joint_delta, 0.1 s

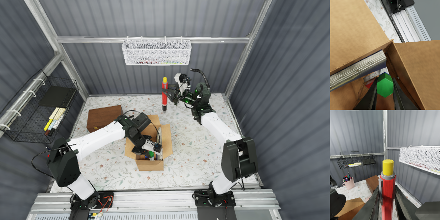R joints 15 93 72 29 -48 6, 420 -62 378, 45 89 10, 89 -45 -1, 29. L joints -46 96 77 -62 27 69, 188 18 140, -22 -43 -88, -90 44 1, 26. Camera -128 -49 877, 64 -1 -77, -2 -100 0

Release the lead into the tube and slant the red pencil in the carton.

R500500500500500500471 L498506474537502497474
